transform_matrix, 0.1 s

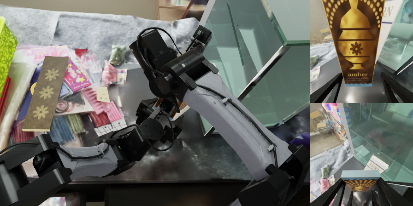R 381 -201 261, 63 -52 -57, -62 -78 3, 68. L 334 -173 100, 75 -60 -27, -62 -78 -2, 89. Camera -11 3 830, 44 -17 -88, -6 -99 15
right matrix: 0.464 -0.621 0.632 0.381 -0.335 -0.783 -0.523 -0.201 0.820 0.031 -0.571 0.261; gripper: 0.068
left matrix: 0.203 -0.625 0.754 0.334 -0.184 -0.781 -0.597 -0.173 0.962 -0.018 -0.273 0.100; gripper: 0.089

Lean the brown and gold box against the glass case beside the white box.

right matrix: 0.455 -0.623 0.637 0.383 -0.336 -0.782 -0.525 -0.201 0.825 0.025 -0.565 0.263; gripper: 0.047
left matrix: 0.211 -0.634 0.744 0.348 -0.217 -0.773 -0.596 -0.180 0.953 -0.035 -0.301 0.085; gripper: 0.090
